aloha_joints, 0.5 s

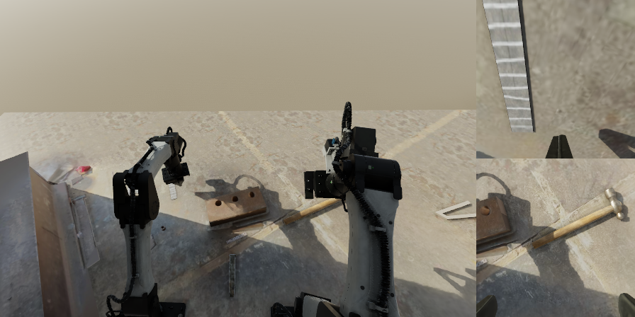R joints -12 76 97 -83 -5 -10, 275 -272 310, 47 -1 -88, 0 -100 1, 94. L joints 0 135 117 -71 -1 -22, 459 231 51, 1 2 -100, 36 -93 -1, 0. Camera -66 -60 825, 65 5 -76, 3 -100 -3
[-0.007, 2.349, 2.034, -1.247, -0.019, -0.376, 0.00, -0.204, 1.335, 1.698, -1.451, -0.088, -0.182, 1.00]

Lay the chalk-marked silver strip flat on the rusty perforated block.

[0.052, 2.433, 2.214, -1.317, -0.010, -0.307, 0.55, -0.204, 1.335, 1.698, -1.451, -0.088, -0.182, 1.00]
